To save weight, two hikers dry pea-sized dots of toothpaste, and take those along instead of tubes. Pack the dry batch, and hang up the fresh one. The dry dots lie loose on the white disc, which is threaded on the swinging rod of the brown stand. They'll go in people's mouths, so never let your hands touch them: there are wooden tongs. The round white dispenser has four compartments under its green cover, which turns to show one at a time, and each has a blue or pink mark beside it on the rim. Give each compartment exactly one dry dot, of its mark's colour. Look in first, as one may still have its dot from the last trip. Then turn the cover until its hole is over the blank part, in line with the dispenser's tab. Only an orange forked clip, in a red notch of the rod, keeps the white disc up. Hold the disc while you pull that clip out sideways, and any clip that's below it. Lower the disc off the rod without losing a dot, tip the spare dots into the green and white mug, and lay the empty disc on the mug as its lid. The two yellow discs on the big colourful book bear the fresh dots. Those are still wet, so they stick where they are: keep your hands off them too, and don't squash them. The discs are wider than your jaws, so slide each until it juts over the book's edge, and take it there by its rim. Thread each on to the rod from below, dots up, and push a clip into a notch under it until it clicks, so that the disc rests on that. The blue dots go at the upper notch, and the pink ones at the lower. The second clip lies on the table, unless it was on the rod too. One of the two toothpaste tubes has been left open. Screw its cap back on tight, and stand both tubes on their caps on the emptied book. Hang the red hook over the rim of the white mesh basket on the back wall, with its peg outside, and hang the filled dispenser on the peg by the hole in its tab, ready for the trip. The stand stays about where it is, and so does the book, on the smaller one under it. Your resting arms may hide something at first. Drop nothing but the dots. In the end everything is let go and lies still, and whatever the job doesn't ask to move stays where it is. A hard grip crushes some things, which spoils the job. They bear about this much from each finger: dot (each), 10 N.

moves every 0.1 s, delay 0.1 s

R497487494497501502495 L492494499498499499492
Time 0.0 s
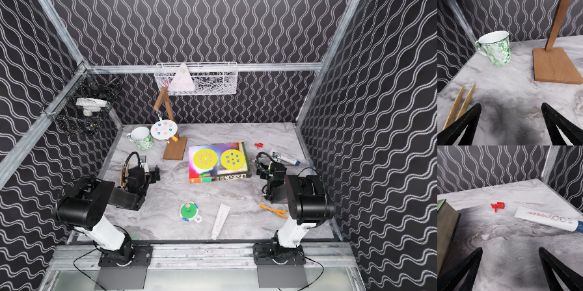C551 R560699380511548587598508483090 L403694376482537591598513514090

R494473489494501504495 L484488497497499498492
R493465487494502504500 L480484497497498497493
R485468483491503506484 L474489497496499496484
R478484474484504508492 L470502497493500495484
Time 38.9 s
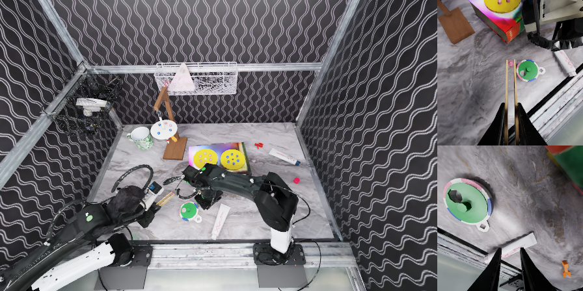C551 R485695326503600498574499567030 L435674318536579549579502439017

L497523480498501501500
L497523482498501501500
L497526481498502501500
L497522485498500501500
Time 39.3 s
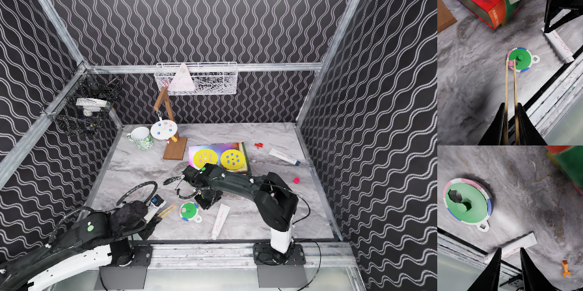C551 R485695326503600498574499567030 L436682310539581544575500433017

L497513493
L499510501500496501500
L500510506501496501500
L503511508501497501500
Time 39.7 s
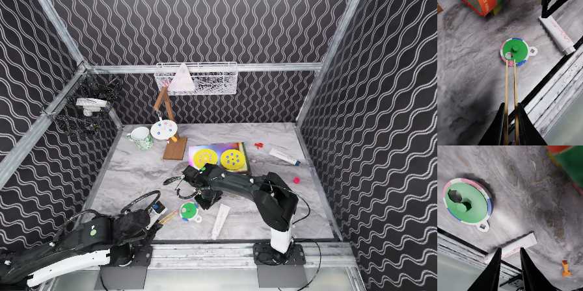C551 R485695326503600498574499567030 L436688306539582542573499432017

L504509508
L505506508
L506505507
L507506506
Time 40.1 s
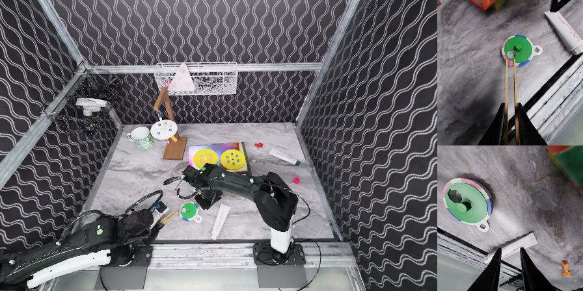C551 R485695326503600498574499567030 L436691308538582543575500434017

L507507506
L505505504
L504501503
L503499502
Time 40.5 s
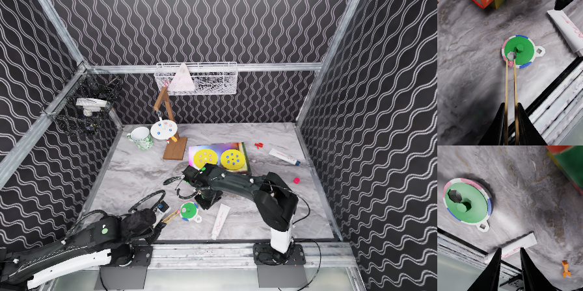C551 R485695326503600498574499567030 L438693309537582543575500434017

L502499502
hold
hold
hold
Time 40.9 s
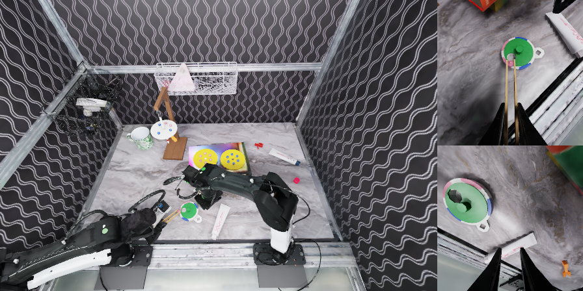C551 R485695326503600498574499567030 L438693310538582543575500434017

hold
hold
hold
hold
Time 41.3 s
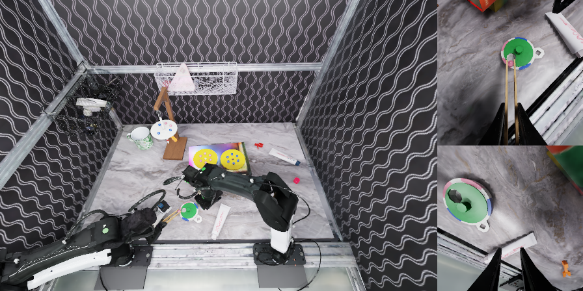C551 R485695326503600498574499567030 L438693310538582543575500434017

L506502505
L512504511
L514508512499500501500
L514510511
L511505506
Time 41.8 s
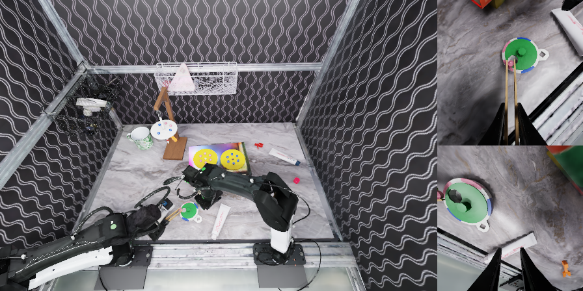C551 R485695326503600498574499567030 L440695312535584542576502435017

L507501504502501497500
L505498502502501497500
L503499501
hold
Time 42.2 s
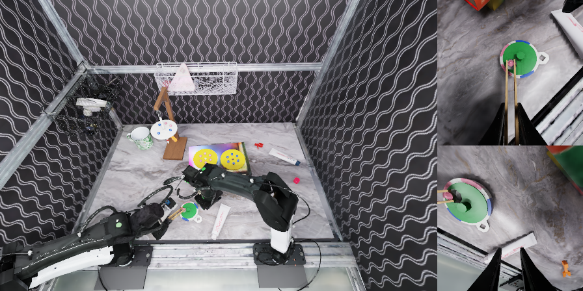C551 R485695326503600498574499567030 L442696314536583542575501434017

hold
L500500499500500500504
hold
hold
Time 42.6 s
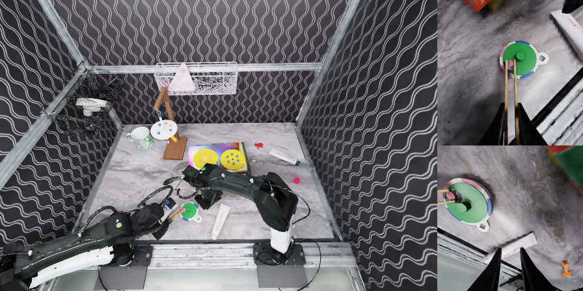C551 R485695326503600498574499567030 L442697314536583543575501434019

hold
hold
hold
L502486502504500493500
L505472503508500486500
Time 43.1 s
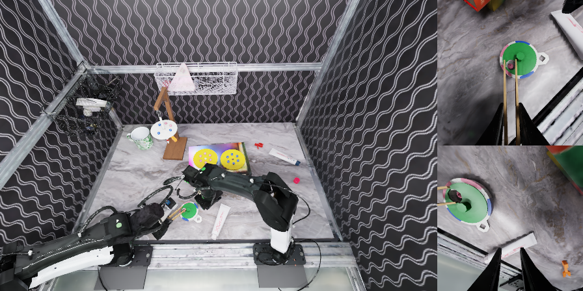C551 R485695326503600498574499567030 L443696314537583543575501434020

L505460507510499482500
L503458510510499484500
L501472507506500491500
L497470513503499497500
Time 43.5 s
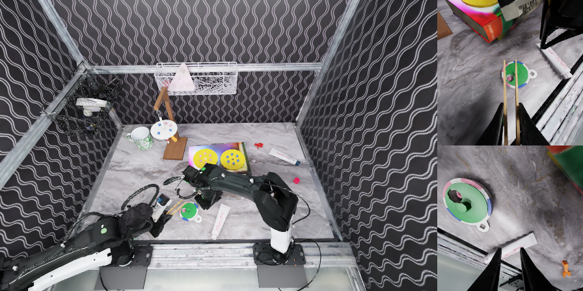C551 R485695326503600498574499567030 L443686316550569553576494435020

L494465518502499500500
L491459525502498501500
L495469517
L495472514501504502500
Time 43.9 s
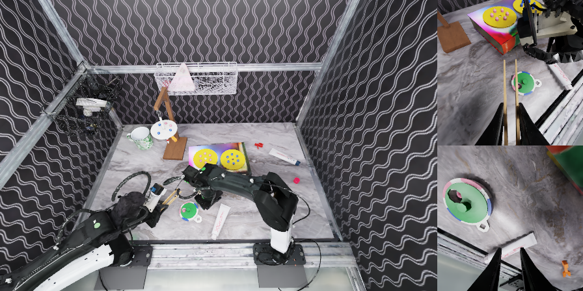C551 R485695326503600498574499567030 L439674324546567559581495442020

L494471515501504503500
L491464521501502503500
L495469516501503502500
L495471515501504502500
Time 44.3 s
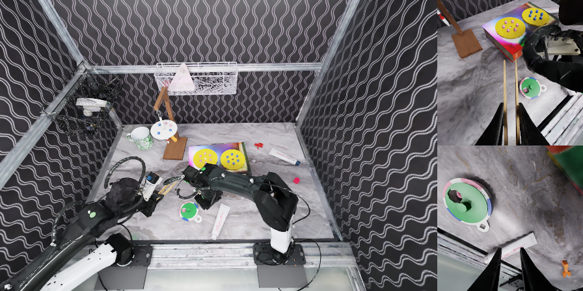C551 R485695326503600498574499567030 L436667330542568560583498444020

L493471516501504502500
L489465522501502502500
L493470517501503501500
L494471516501503501500
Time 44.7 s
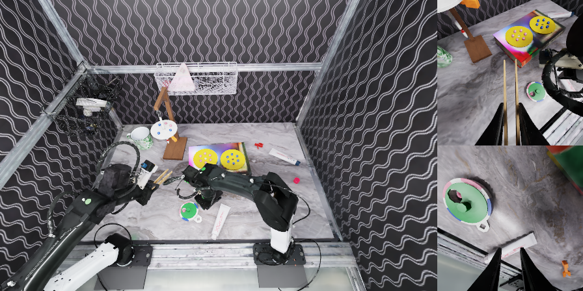C551 R485695326503600498574499567030 L432659337539569561584500446020

L492472516501503502500
L488465522
L492470517502502501500
L493472517501503501500
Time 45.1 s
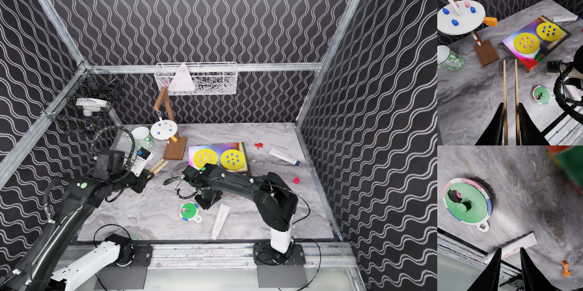C551 R485695326503600498574499567030 L427651345535570562585502448020

L491473518500503501500
L487468525500502501500
L491474519
R488501499499500500510 L492477518500503501500
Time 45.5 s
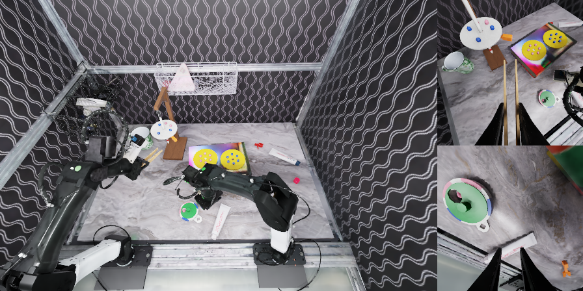C551 R485695326503600498574499567030 L423643353533571562586504450020

R475503498499500500510 L491479520500502501500
R464502498500500500505 L487475529500501502500
R470498499 L491480522
R470497500 L492488524499502501500
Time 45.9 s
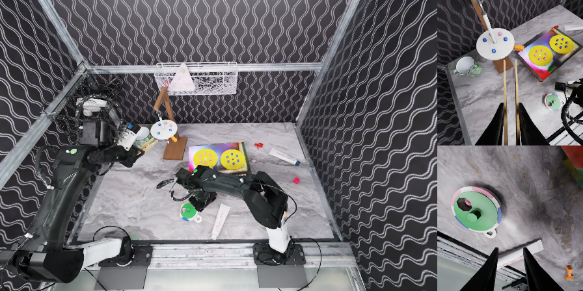C551 R478697325504600497573499568040 L418636361530572563587507451020

R469498500 L492494527497502501500
R463500500 L491495535496501501500
R466504497 L497506536494501501500
R471507497 L504517532492502500500
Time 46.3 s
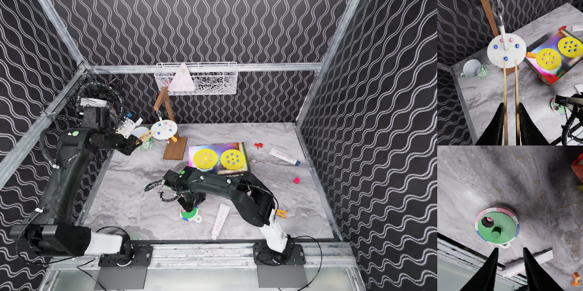C551 R467699325503600498573499568040 L415635372528575561587507452020

R482505498 L506517521493502500500
R491508500 L504509511496501500500
R497511501 L504499503
R498508502 L503492500
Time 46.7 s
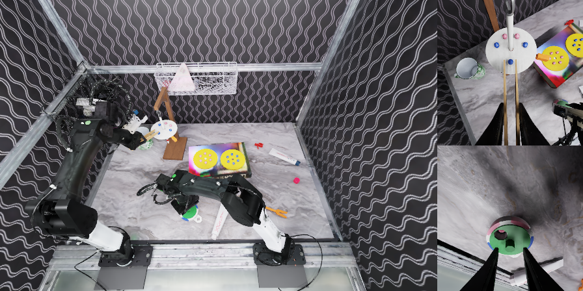C551 R461702324504600498573499568040 L415642379527579554587503451020

R499507501 L502492500
R499504501 L502492500
R499502501 L502493500
R499502501500501501495 L502494501
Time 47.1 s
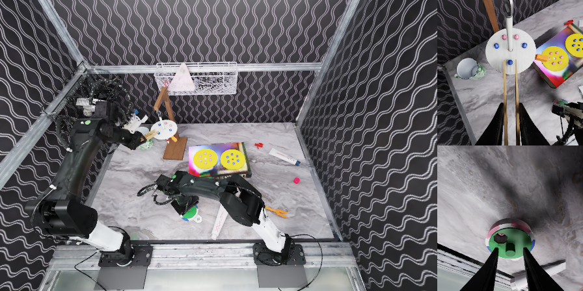C551 R461704324504600498574499568040 L415641379527579555587504451020

R499502501500501501495 L502497500
R500501501500501500494
R500500501500501500494
R500500501500501500494
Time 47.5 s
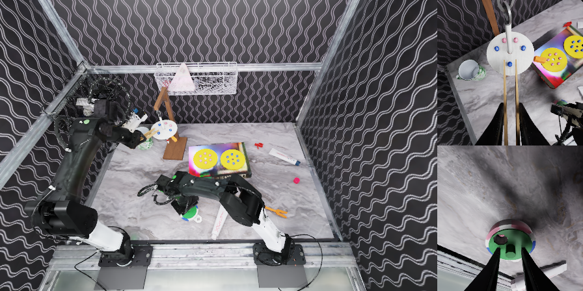C551 R461704324503600498574499567033 L416640379528579555587504451020

R500500501500500500494
R500500501500500500494
R500499501500500500494
R500499501500500500494
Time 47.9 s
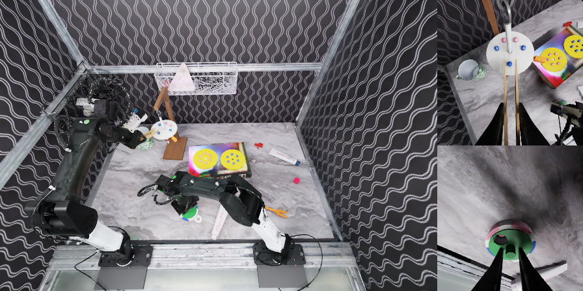C551 R461704324503600498574499567024 L416640379528579555587504451020

R500499501500500500494
R500499501500500500494
R500499500500500500494
R500499500500500500494
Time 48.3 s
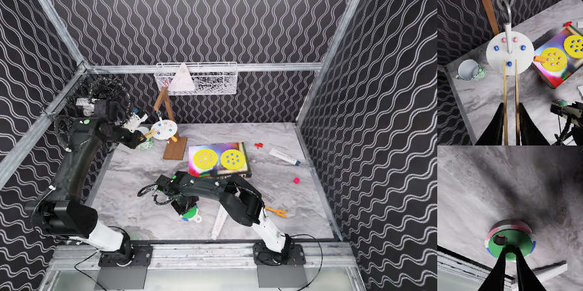C551 R461704324503600498574499567016 L416640379528579555587504451020

R500499500500500501495
R500499500500500500495
R500499500500500500495
R499502500500500500507
R500504500
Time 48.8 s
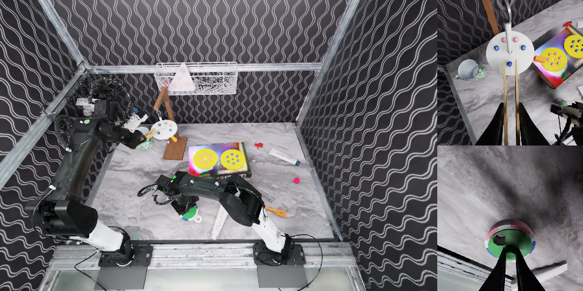C551 R461704324503600498574499567015 L416640379528579555587504451020

R500504500500485500500
R500504500500469500500
R500504500500456500500
R500504500500450500500
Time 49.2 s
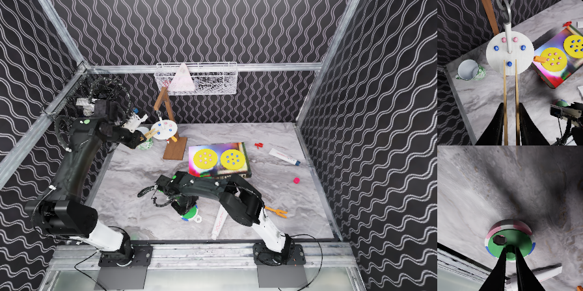C551 R461704324504600498560499580015 L416640379528579555587504451020

R500504500500446500500
R500504500500444500500
R500504500501443500500
R499504500501443500500
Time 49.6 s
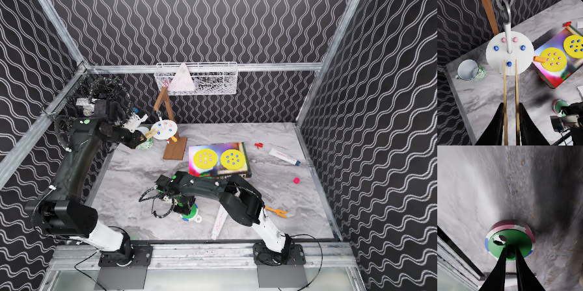C551 R461704325504600500520499598015 L416640379528579555587504450020

R500504500501443500500
R500504500501443500500
R500504500501458499500
R500504500500473499500
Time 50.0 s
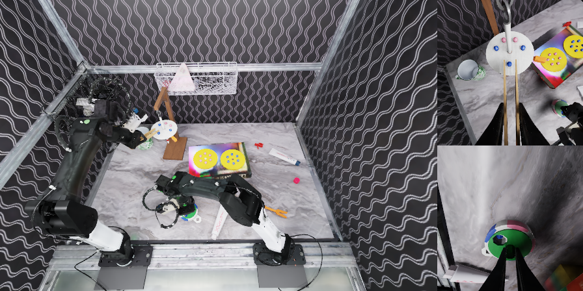C551 R460704325503600502469499595015 L416640379528579555587504450020

R501504501500486499516
R501504501500492499515
R501503500500495500509
R500501500500497500500
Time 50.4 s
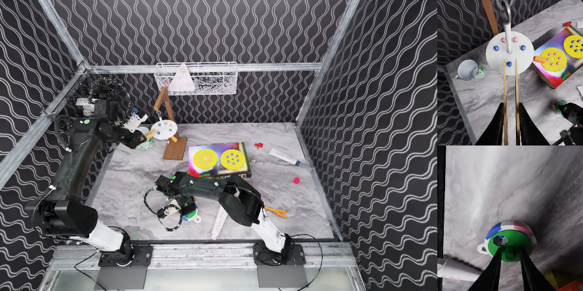C551 R460705325503600502454500589030 L416640379528579555587504450020

hold
hold
R504491502499500503500
R507483503497500505500
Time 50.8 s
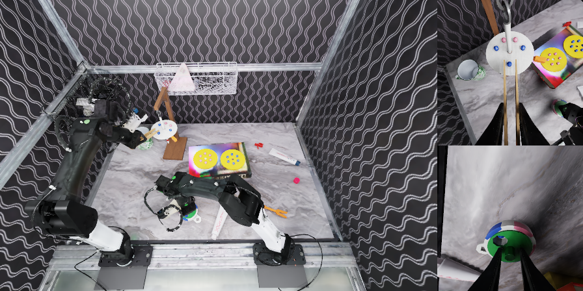C551 R460705325503600502452499588030 L416640379528579555587504450020

R509478503496500507500
R507474503496501508500
R506473502496500509500
R505476500496500510500
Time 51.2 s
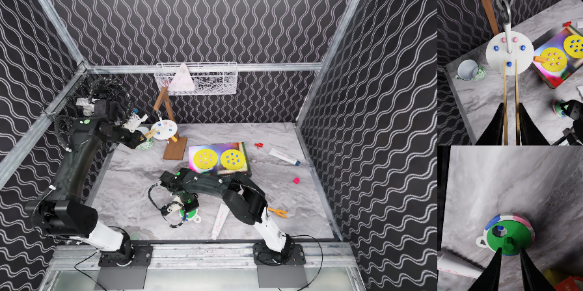C551 R462703327500600500452500588030 L416640379528579555587504450020

R507480499495500510500
R506482500496500510500
R503481500496500510500
R502481500496500510500
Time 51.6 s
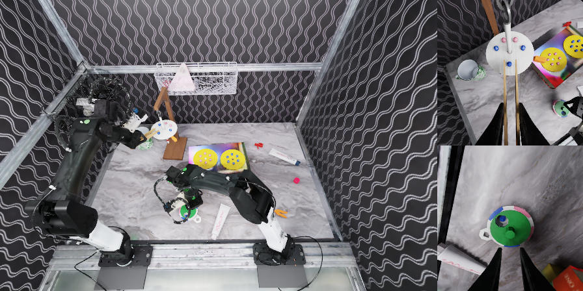C551 R466700328494600495452501588030 L416640379528579555587504450020

R502481500496500510500
R501483499497500509500
R500485498498500507500
R498487497499500506500
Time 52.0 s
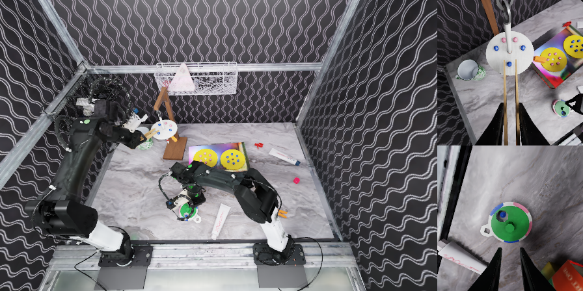C551 R467698329489599493452501588030 L416640379528579555587504450020

R498488497499500505500
R498488497499501505500
R498487498499501505500
R499488499500501504500
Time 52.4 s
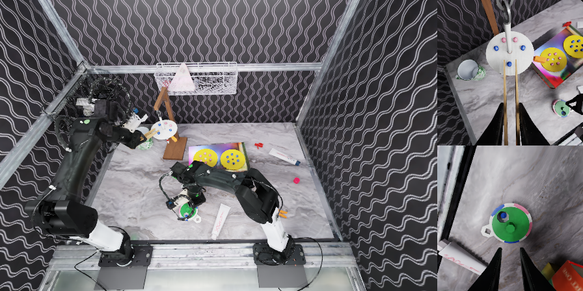C551 R466697328487599492451501587030 L416640379528579555587504450020

R499492500
hold
R501502499
R501503499
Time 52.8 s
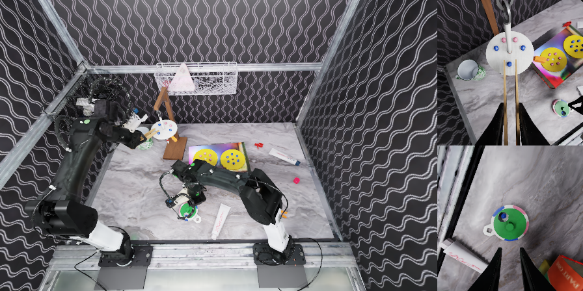C551 R466694328484598492451499587030 L416640379528579555587504450020

R501502500
hold
hold
R498501500499509499511
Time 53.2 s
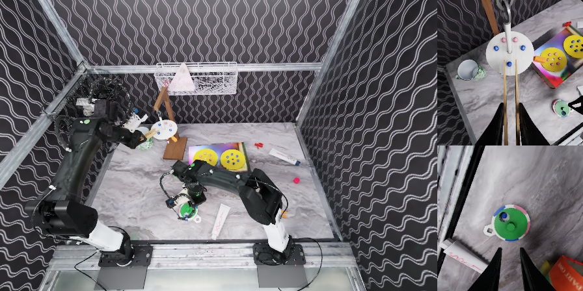C551 R466695328484598492451499587030 L416640379528579555587504450020

R497501500499516497511
R496502500499523496506
R496502500499526495500
R495503501500527495500
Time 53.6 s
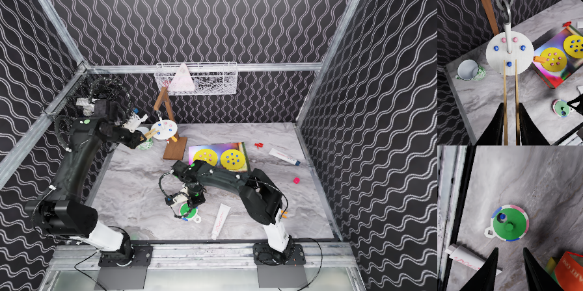C551 R466695328485599492469503595040 L416640379528579555587504450020

R494503500500527495500
R493504500500527495500
R493504501500528494500
R493504502501528494500
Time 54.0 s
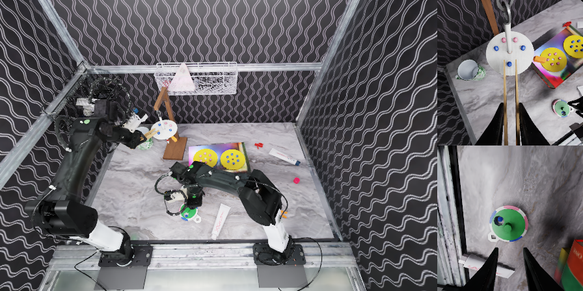C551 R466695327487599494491505599040 L416640379528579555587504450020

R492506501501528494500
R495508500500528493500
R495509500500529492500
R496509500500529492500
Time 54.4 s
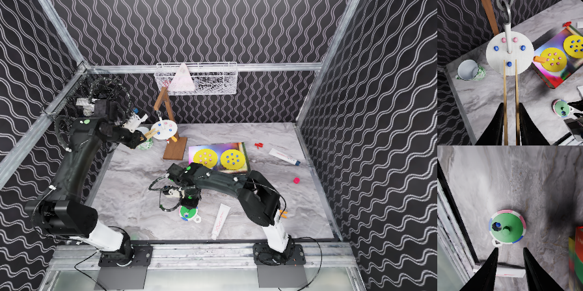C551 R464695327489599496522506597040 L416640379528579555587504450020

R496508500500529492500
R497508499500528493500
R497508500500528493500
R497508499500528493500
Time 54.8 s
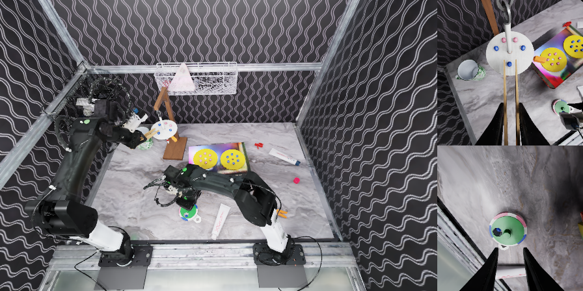C551 R463696326491600496545508589040 L416640379528579555587504450020

R497509499500528492500
R497509499501528492500
R498509499501528492500
R498509499501528492500
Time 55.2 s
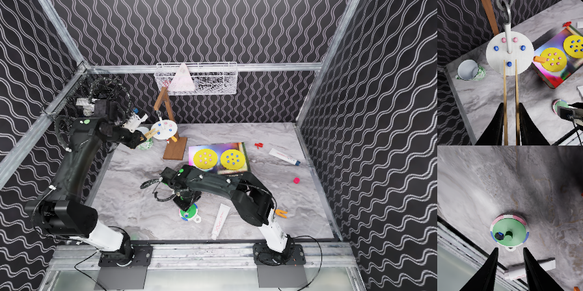C551 R462696325494600496568507573040 L416640379528579555587504450020

R498508500501528492500
R498511500501526492500
R500514500501524492500
R501521500502516493500
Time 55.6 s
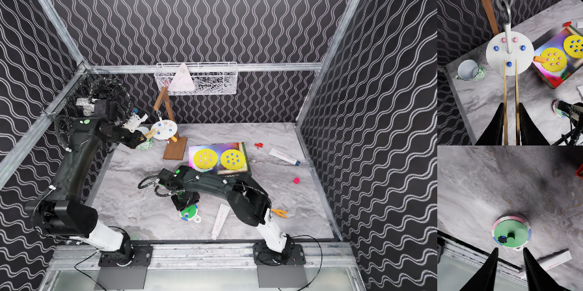C551 R461697325497600495585506552040 L416640379528579555587504450020

R501527500502510494500
R501523501503504495500
R501520501503502495500
R500515501503500496500
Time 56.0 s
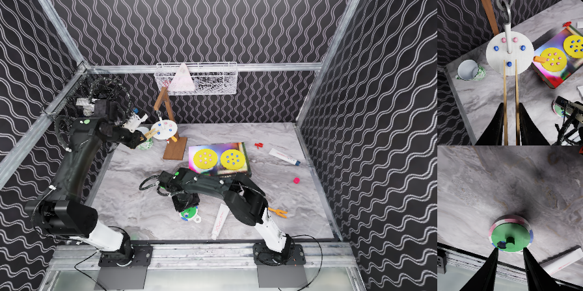C551 R461701324498600494591504542040 L416640379528579555587504450020

R500512501503499496500
R501512501503499496495
R502512500503499495495
R502511500503499496494
